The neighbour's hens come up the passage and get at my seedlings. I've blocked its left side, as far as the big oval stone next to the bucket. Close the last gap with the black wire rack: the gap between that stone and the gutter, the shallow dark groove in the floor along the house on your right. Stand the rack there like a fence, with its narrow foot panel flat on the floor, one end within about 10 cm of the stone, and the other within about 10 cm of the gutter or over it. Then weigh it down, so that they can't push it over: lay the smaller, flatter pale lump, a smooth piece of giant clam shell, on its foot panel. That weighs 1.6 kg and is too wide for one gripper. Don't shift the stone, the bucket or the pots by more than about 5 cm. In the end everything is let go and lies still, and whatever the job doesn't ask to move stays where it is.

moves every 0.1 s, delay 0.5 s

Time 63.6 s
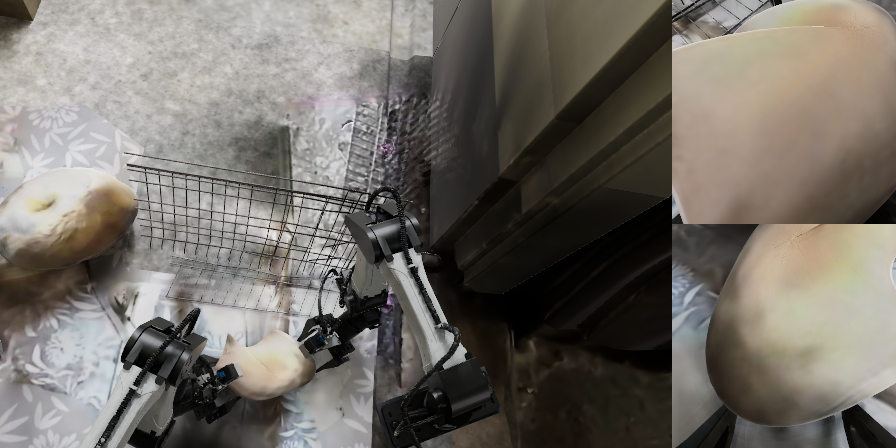C566 R534815296436562454445504583075 L491813284568563537548500412084

R489506492501500504500 L509499508502500498500
R487505492502500506500 L510496510503500498500
R488504494502501506500 L510495510503500498500
R488502496502501508500 L513492512505501496500
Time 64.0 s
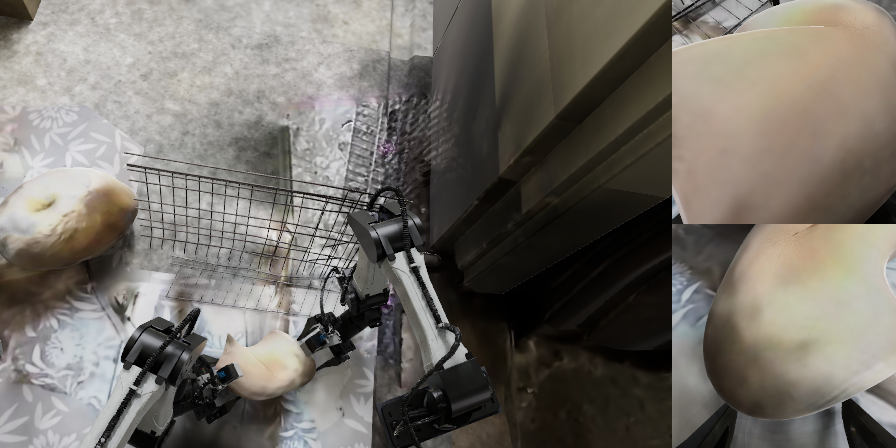C566 R534815297435561455445503584075 L491813284568563537548500412084

R488500497501500509500 L515489514506502496500
R488499498501500510500 L516487516507503495500
R487498498501500510500 L518485517507503494500
R487498498501500511500 L518484518508503494500
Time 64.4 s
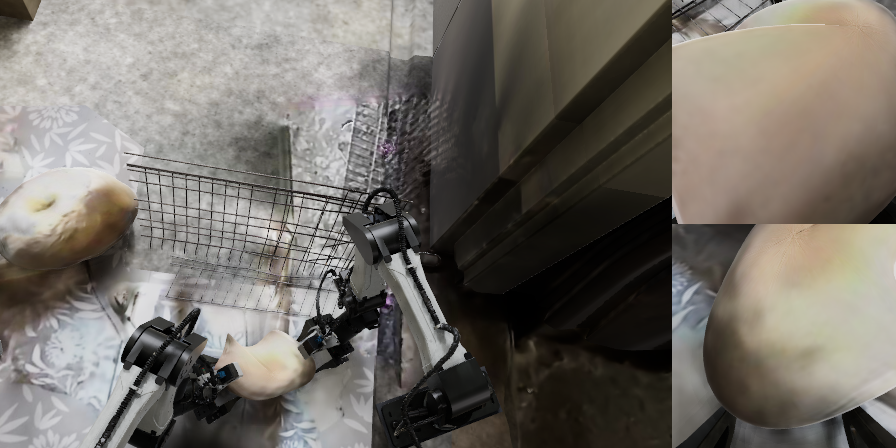C566 R533816296437563455445505583075 L491814284568563537548500412085

R486498498501500511500 L520482519509504493500
R486497498501500512500 L522480520509505493500
R485496498501500512500 L523479521510505492500
R485496498501500512500 L522479521510505492500
R485496498501500512500 L522479521510505492500
R485496498501500512500 L522479521510505492500
R485496498501500512500 L523479521510505492500
R485496498501500512500 L522479521510505492500
R485496498501500512500 L522479521510505492500
R485496498501500512500 L522479521510505492500
R485496498501500512500 L522479521510505492500
R483495499501500512500 L522477522510506492500
R481493500500500512500 L521475524511507491500
R476489501499501513500 L518470527513509490500
R470484503499502513500 L516465531515511488500
R465480506499503515500 L513461533516513487500
R460475509499504517500 L512458535518515486500
R457472512499505519500 L510456536519516486500
R454469515499505522500 L509455537520517485500
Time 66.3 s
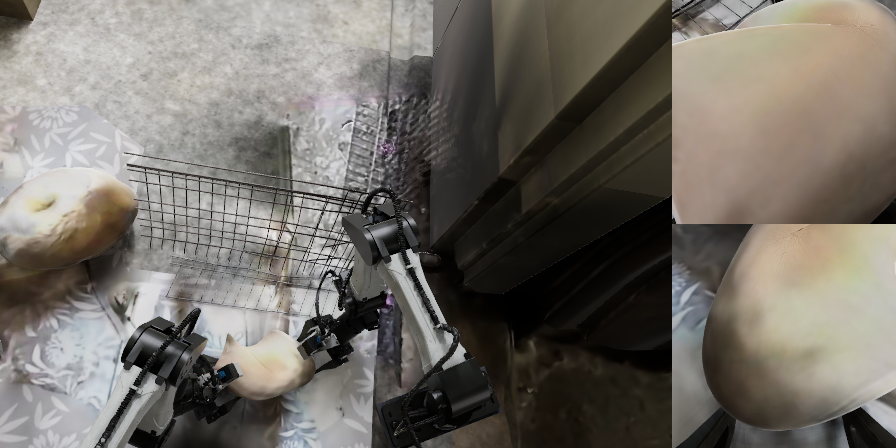C566 R533816296437563455446505584075 L491814284568563536548499412085

R453465516499505525500 L508453536522517483500
R454460517499504527500 L508450534524518481500
R457456515499503530500 L507446529526518477500
R459452513499502533500 L507442526529519474500
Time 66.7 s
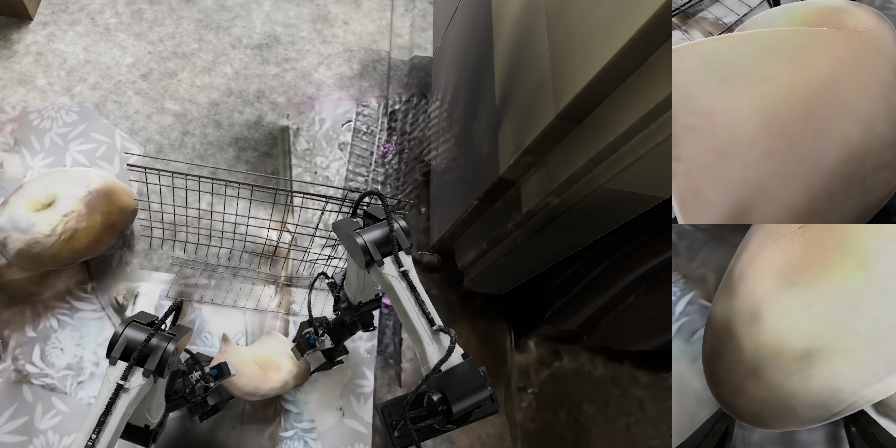C566 R530816295437564455447507585076 L488813284571562532544497410085

R462449512498502535500 L507440522530520471500
R464448510498500535500 L506440517531520470500
R467449508499499534500 L508445511530519473500
R469450507499497533500 L509450507528518477500
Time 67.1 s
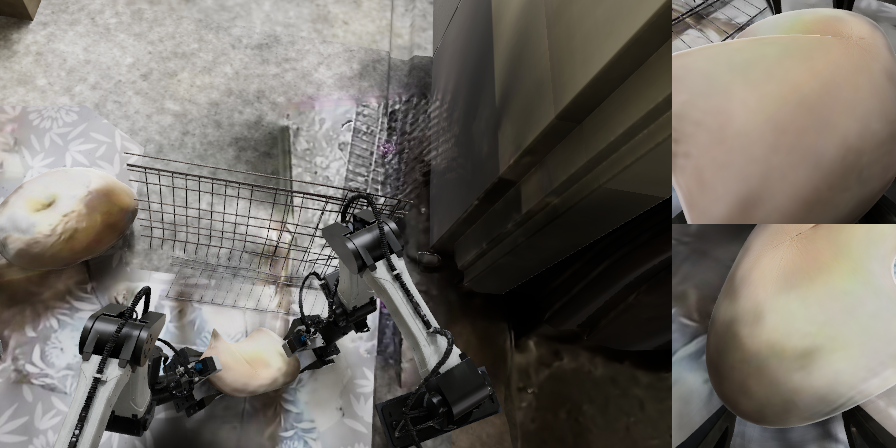C566 R524815296433562459451506587076 L482812286575559531542495409085

R472454505500496531500 L513454505526517481500
R474458506500496528500 L514457506524516484500
R475460506501496527500 L515459506524516486500
R475460506500495527500 L515460506523516487500
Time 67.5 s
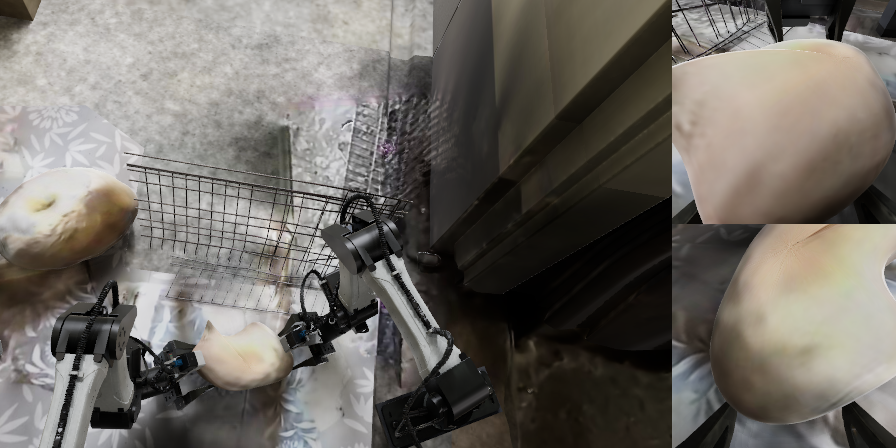C566 R521811298426556462456502590076 L478807290583544533539496408086

R475461506500495527500 L515461506522516488500
R475461507500495526500 L515462506522515488500
R475461507500495526500 L515462506522515488500
R475461507500495526500 L515462506522515488500
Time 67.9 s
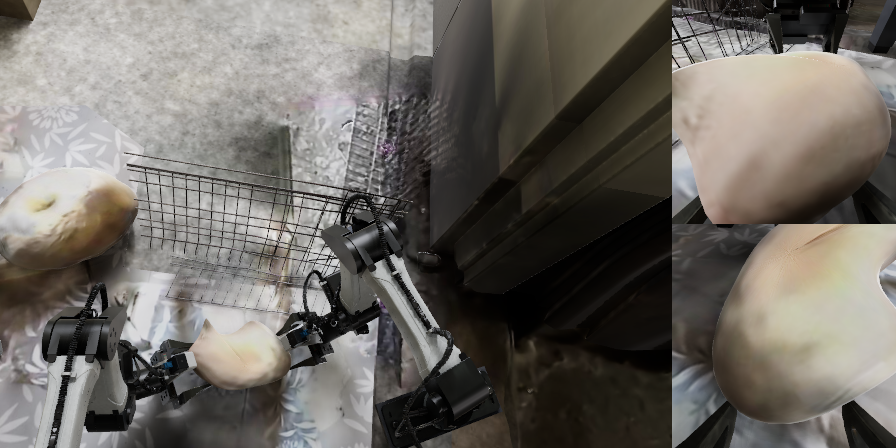C566 R520809298423552463457501590076 L477805290587536534538498407086

R475461508500496526500 L515462507522516488500
R475461509500496527500 L515462509522517487500
R475461513501498527500 L515462515522519486500
R476461516501500527500 L516462520521521486500
R476461520502501527500 L516462524520522486500
R476461522502501527500 L517461526519523486500
R475462525503501527500 L518458529518523485500
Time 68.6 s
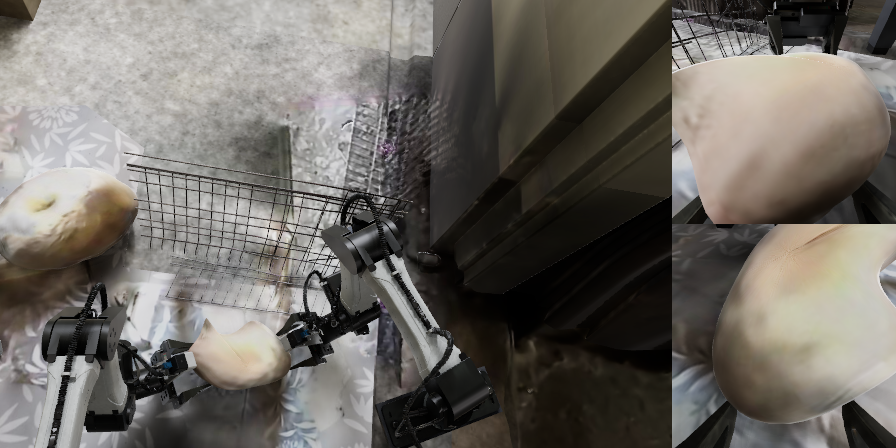C566 R520809298423552463458501591076 L477805290587536534537498407086

R475462528504501527500 L519455531518523484500
R475462527504500527500 L519454530518523483500
R475462527505500526500 L520452530517522483500
R474462528505499526500 L520451530517522482500
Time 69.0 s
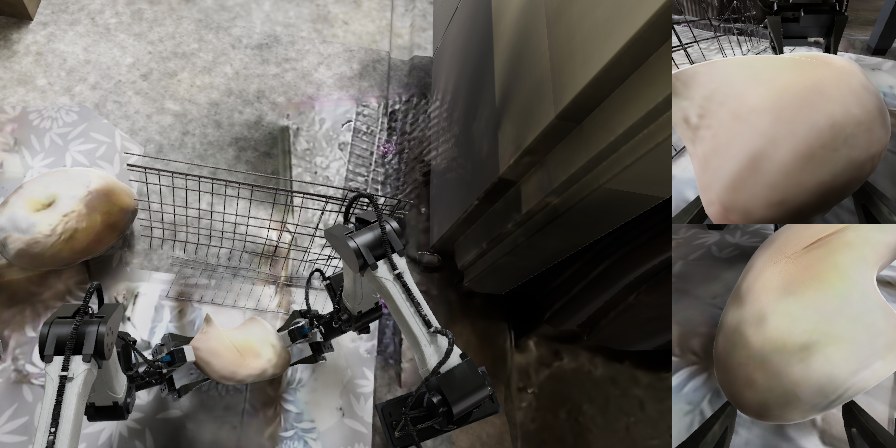C566 R520809300421552467462501592076 L476806294589533531534498406086

R473462530507499527500 L521449531517522482500
R473462532508498527500 L521446532516521481500
R473462533509498527500 L522444532516521480500
R473462533510497526500 L524442531515520480500
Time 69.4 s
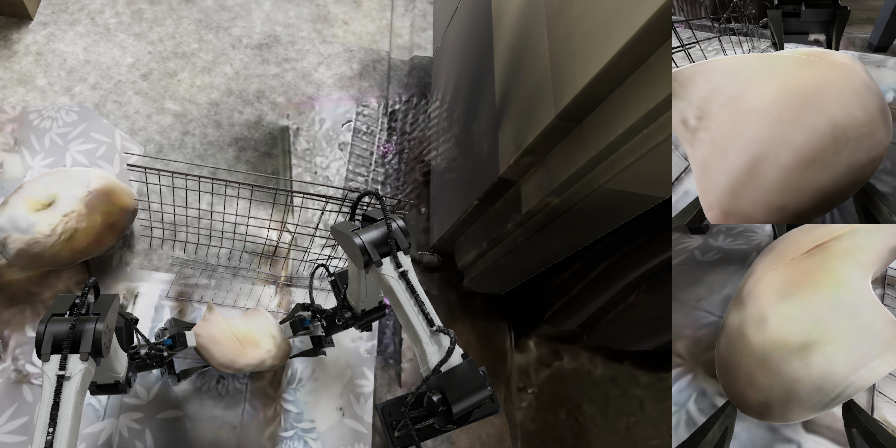C566 R520808305419551473469501595076 L476807301591533525528498404086

R473462533510497526500 L525440529514520480500
R473462533511496525500 L527440528513519480500
R473462534512496525500 L528441527512518480500
R473462535513496525500 L530442526510516481500
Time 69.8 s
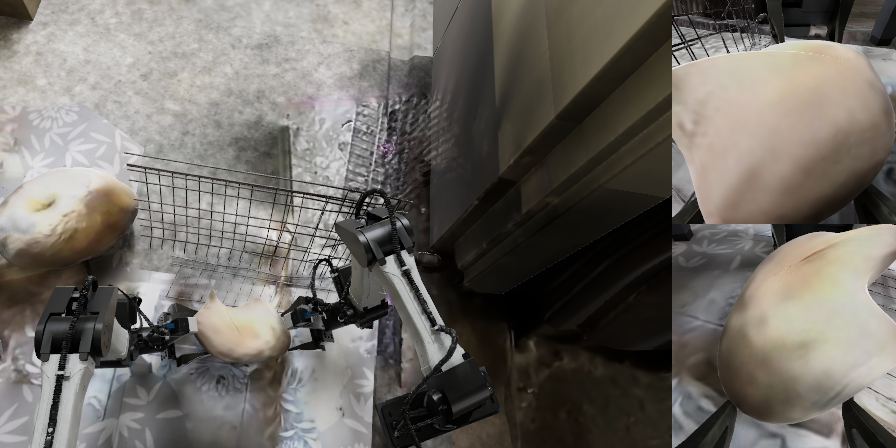C566 R520808309417550477475502597076 L476809309592535520522499402086

R474462534514495524500 L531444524508515481500
R474463532513495524500 L533447521507515481500
R475463531513495523500 L535450520505514481500
R474466529513494521500 L536456516503513482500
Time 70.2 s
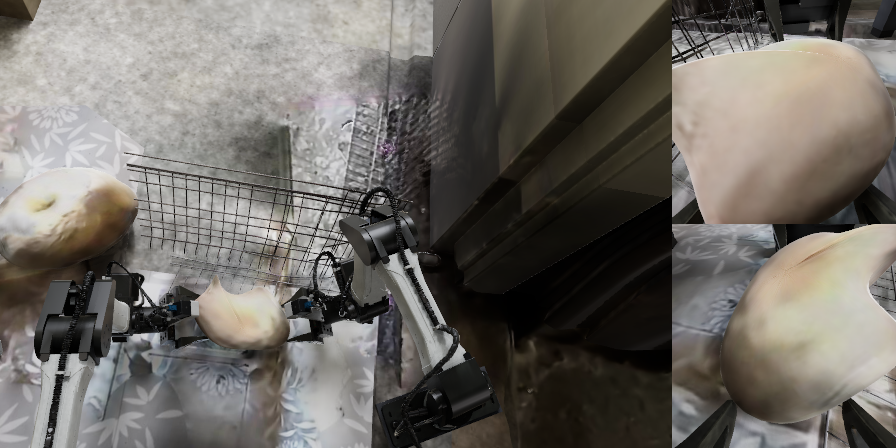C566 R520807314415549482481504598076 L476808318592537513514502401086

R474469526512494520500 L537460513501512484500
R475475522511493517500 L537467508499510488500
R476479520510493516500 L536472504498509491500
R478485515508493515500 L534478498496508492500
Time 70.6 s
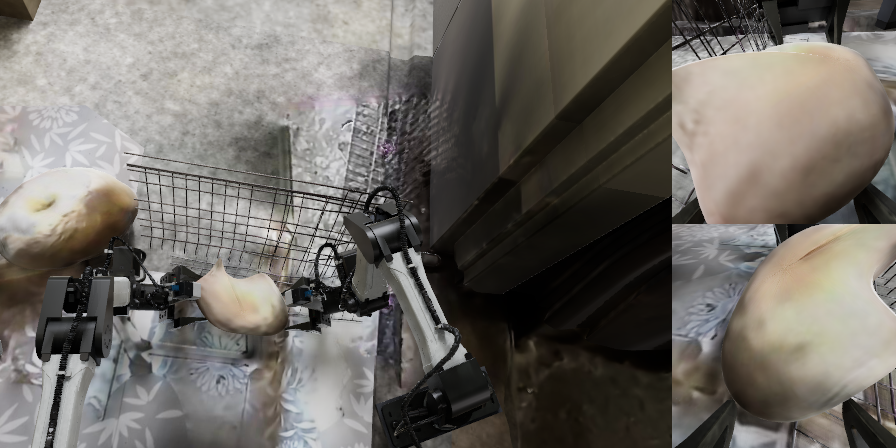C566 R519807321413548488487502599076 L475805327591541509507507400086

R481490511508494513500 L532485494496507492500
R483491507509493513500 L529488488493505491500
R486494502508493512500 L527488487493504489500
R489498500508494510500 L525488488494504489500
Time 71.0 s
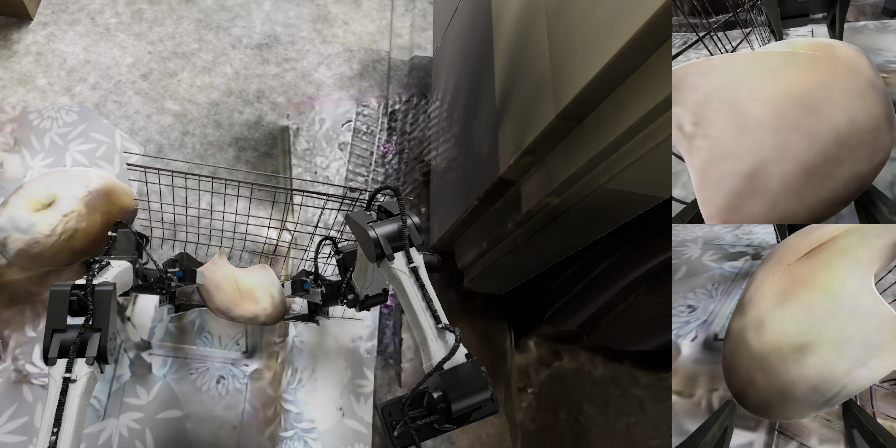C566 R518807326413549491491502600076 L475805334589546506503508400086

R489498500508494510500 L525488488494504489500
R490501499508494509500 L524491487494504490500
R491503498508495509500 L523494486494503491500
R492505498507495508500 L522497485493503492500
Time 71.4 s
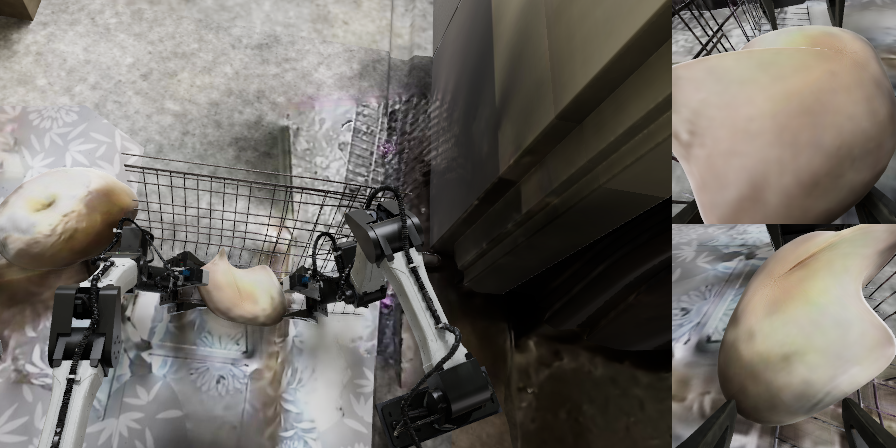C566 R518808328413549491493505600076 L475808334585553505501507400086

R493506497507495507500 L521499485493503492500
R493507497507495506500 L520500484493503493500
R494509496507496505500 L520502484493503493500
R495510495506496505500 L519504483494502494500
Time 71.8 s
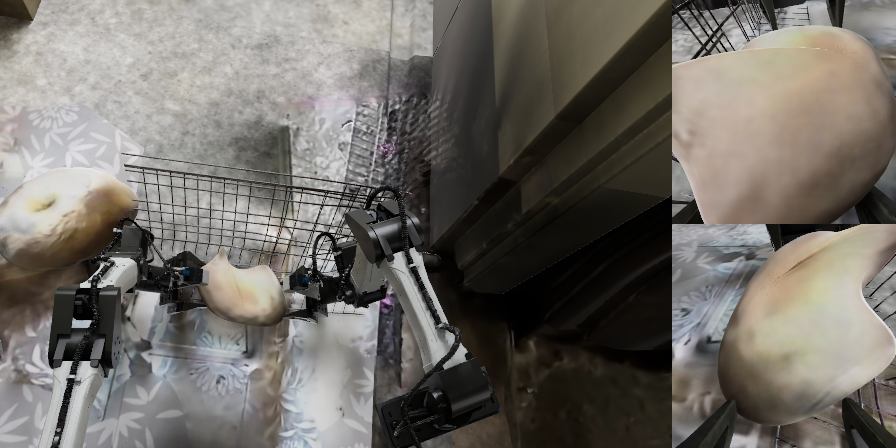C566 R518808327413549491493506600076 L475808334585553505501507400086

R495510495507496505500 L519504483494502494500
R495510496507496504500 L518503483494503494500
R495510496507496504500 L518502484494503495500
R495510496507496504500 L518502484494503495500
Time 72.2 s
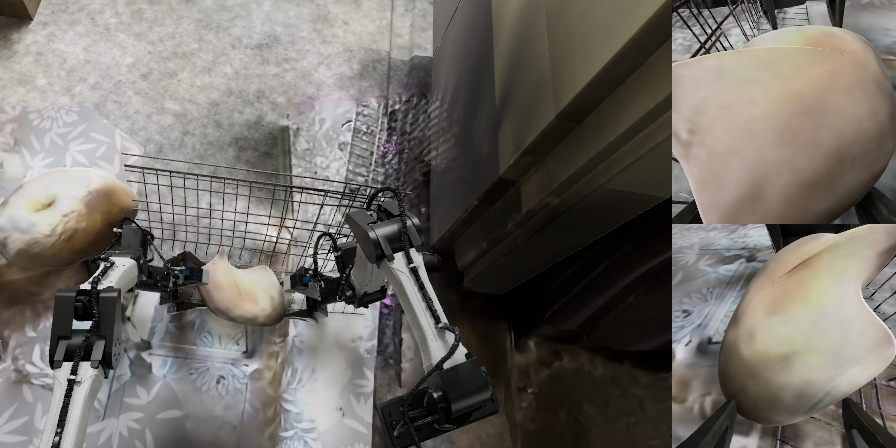C566 R518808327413548491493506600076 L475808334585553504501506400086

R495510496507496504500 L518502484494503495500
R495510496507496504500 L518502484494503495500
R495510496507496503500 L518502484494503495500
R495510496507496503500 L518502484494503495500
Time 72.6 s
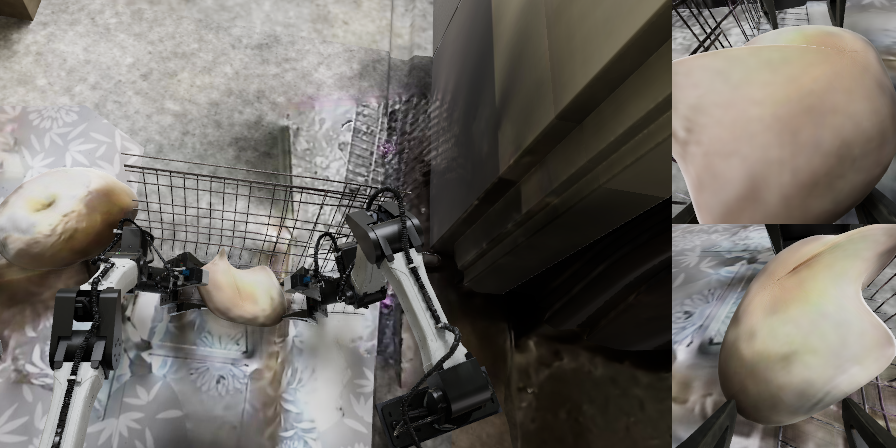C566 R518809327412547490493507599076 L475809334585553504502505400085

R496508497506497503508 L516501486495503495504
R497507498506497503508 L513501488496502496500
R502503499504498502505 L505499493498501497500
R506500500502500500500 L496497498499500498500
R515497499 L486493498499500499500
R521493500502500500500 L477489498
R524482499504500501500 L475478492499501497500
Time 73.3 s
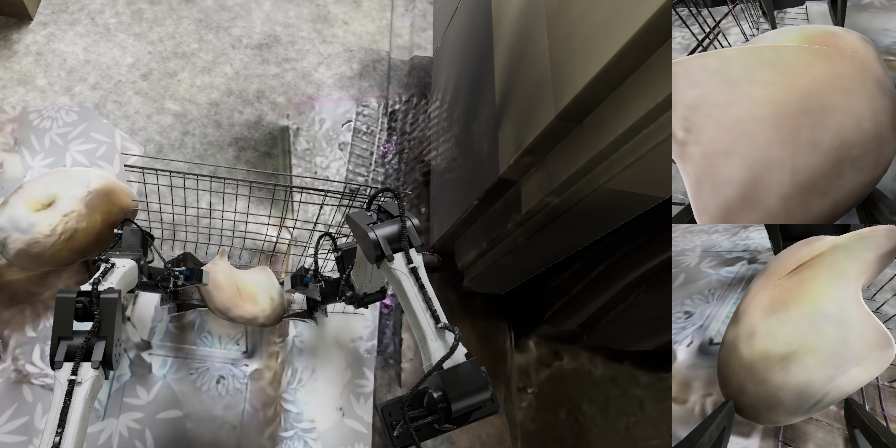C566 R518809327412546490492507599081 L475809334585553504501505400088

R521472498506499503500 L474468489498500497500
R513460491507498504500 L481454482498501497500
R508453486508497504500 L488441485500501497500
R504450484508497505500 L491436489504501498500
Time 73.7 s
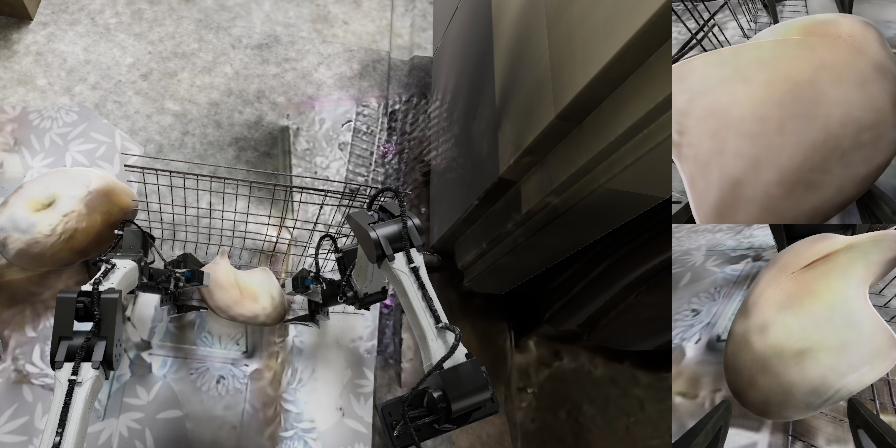C566 R520809325413548488492510599083 L474810333584555504501506400089

R502450487509498505500 L491438492506501498500
R500460496511498506500 L492453495505500498500
R498469503511499506500 L493466497504500498500
R496482510512499506500 L496481498
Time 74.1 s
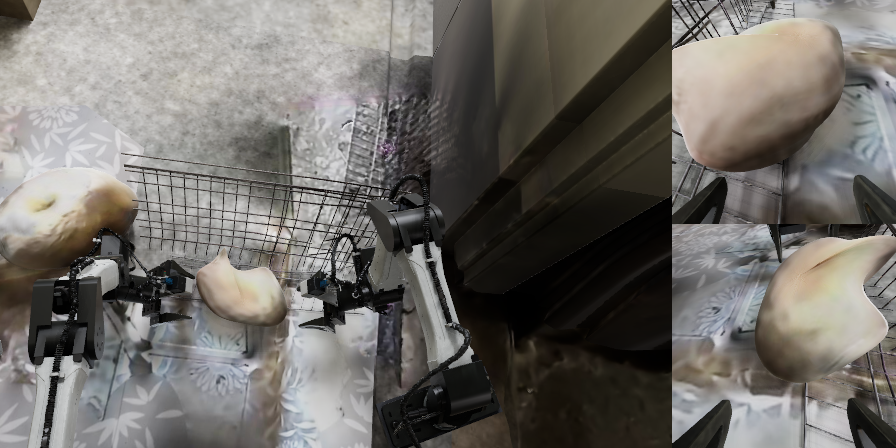C566 R528801321414550488495513599083 L466804326584554502501501400089

R496489512511499506500 L498488499
R496493513510499506500 L499490502
R496493513510499506500 L499489503
R496493513510499506500 L499489503
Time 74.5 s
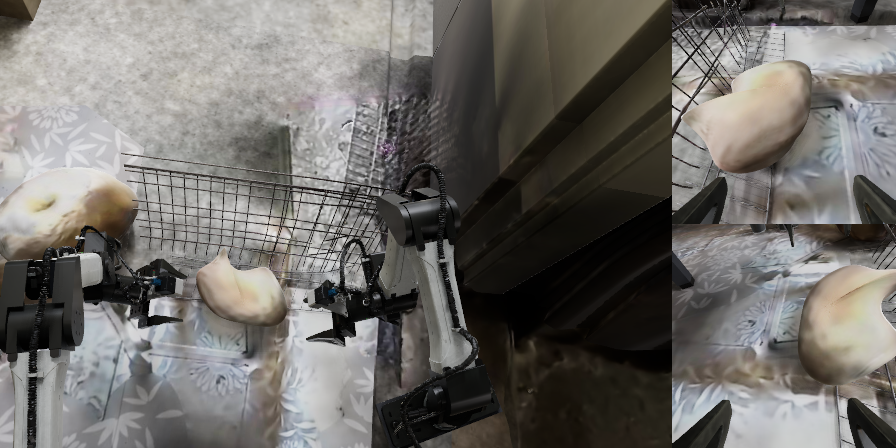C566 R530787312415550486493517598083 L464788322584554502500504400089

R496493513510499506500 L499489503
R496494512509499505500 L499490502
R497496510507499504500 L499491501
R498497507505500503500 L500494499
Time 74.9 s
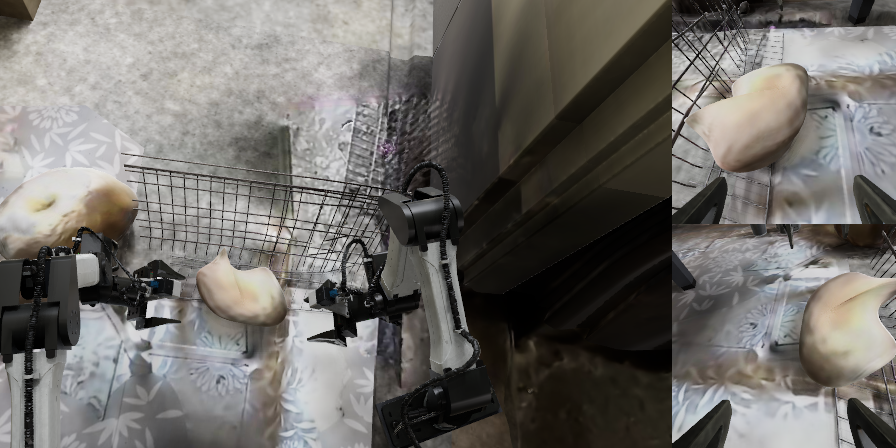C566 R530785311414550486493515599083 L464786321584554503500505400089

R499499505503500501500 L501498497497500499500
R499500503 L501500495497500499500
L501501496
L501501498
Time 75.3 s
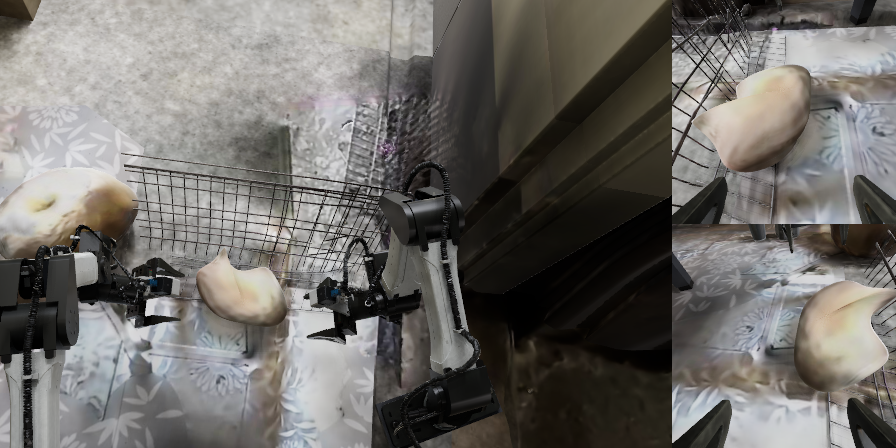C566 R529784313413548488492510599083 L463785322584553504500507400089

hold
hold
hold
hold
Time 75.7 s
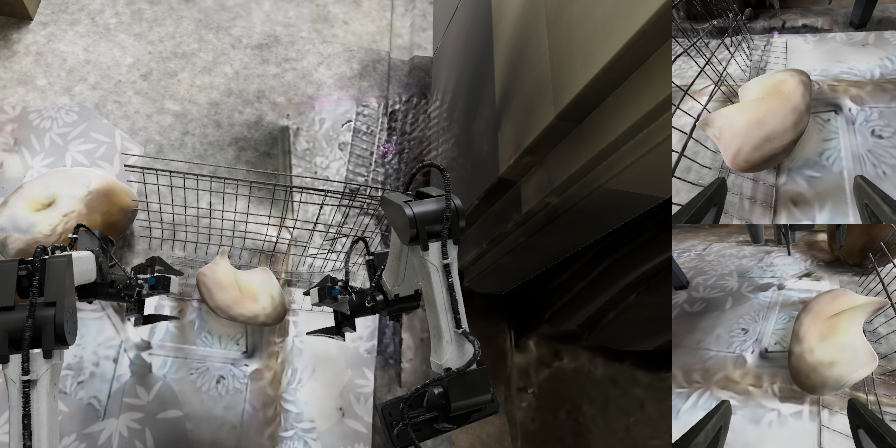C566 R529783314412546490492507599083 L463784322585552504500506400089

hold
hold
hold
hold
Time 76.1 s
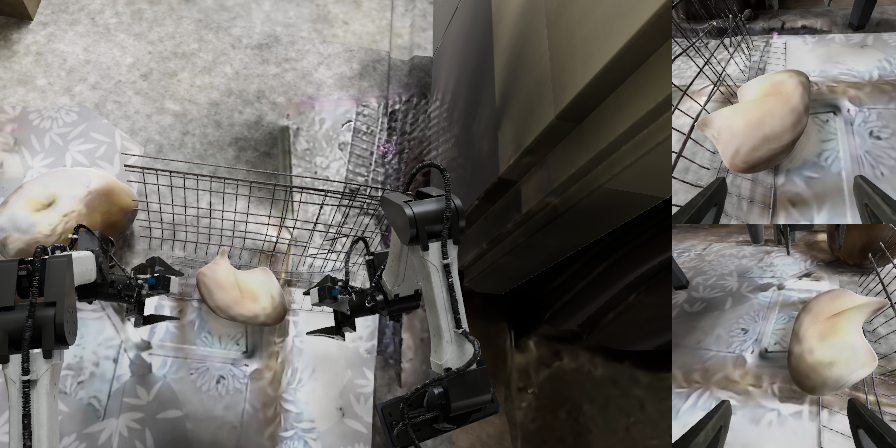C566 R529783314412546490492506599083 L463783322585552503500506400089

hold
hold
hold
hold
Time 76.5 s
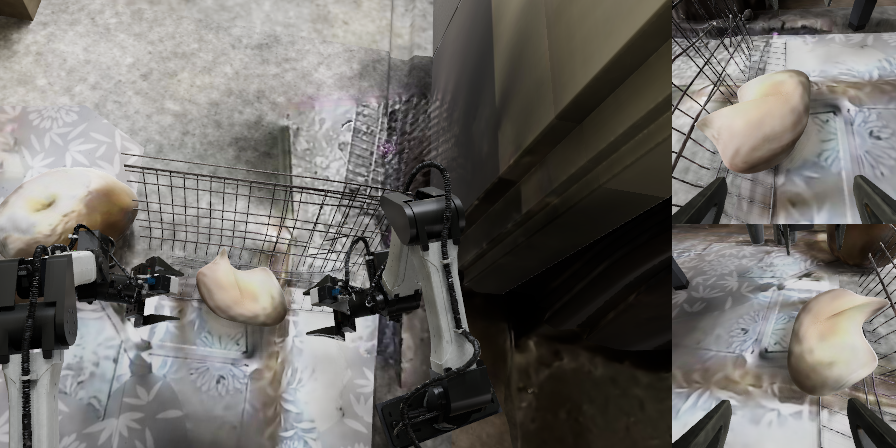C566 R529783314412546490492506599083 L463783322585552503500506400089

hold
hold
hold
hold
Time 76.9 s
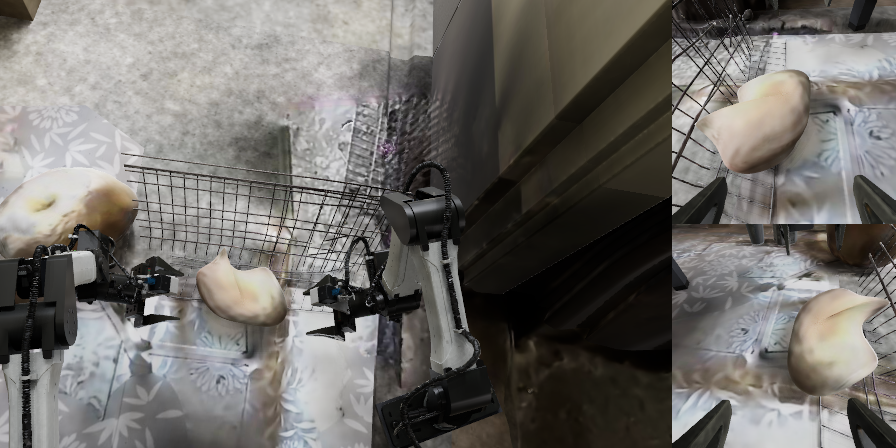C566 R529783314412546490492507599083 L463783322585552503500506400089

done
